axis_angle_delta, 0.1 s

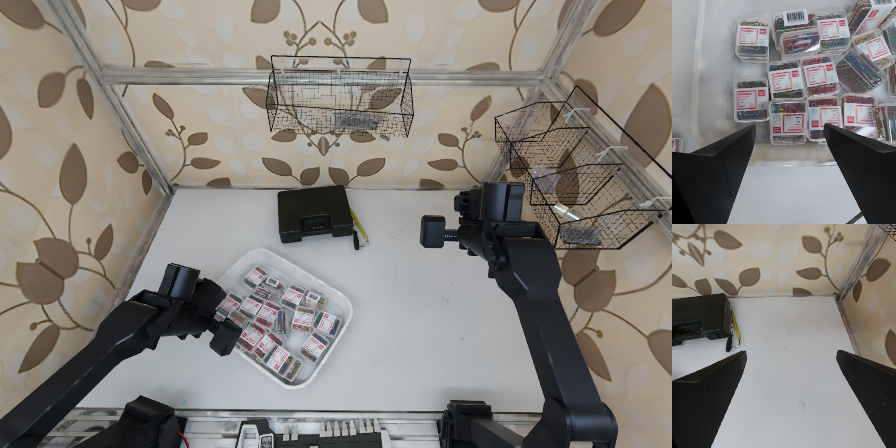R 356 -313 283, 77 -2 -64, -3 -100 0, 86. L 221 217 94, 37 -25 -89, -54 -84 1, 63. Camera -57 -56 791, 64 1 -77, 1 -100 0

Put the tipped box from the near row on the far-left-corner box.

right position: 0.0 0.0 0.0; rotation: 0.02 -0.80 0.60 0.1
left position: 0.2 0.0 -0.4; rotation: -0.01 0.03 1.00 0.5; gripper: 6.4
